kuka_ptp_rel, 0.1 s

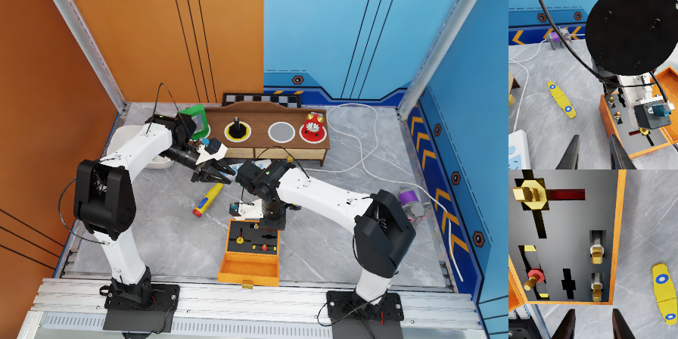R joints 52 102 81 -70 0 -35, 193 -52 107, -1 -2 -100, 100 -4 -1, 33. L joints -15 107 86 -74 68 95, 285 71 206, -27 -89 -37, -96 28 3, 28. Camera -134 -26 905, 54 4 -84, 4 -100 -2

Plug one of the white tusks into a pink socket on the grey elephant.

R: PTP_REL {A1 -0.05, A2 0.04, A3 -0.73, A4 0.82, A5 -0.04, A6 0.12}
R: GRIP(31.8)
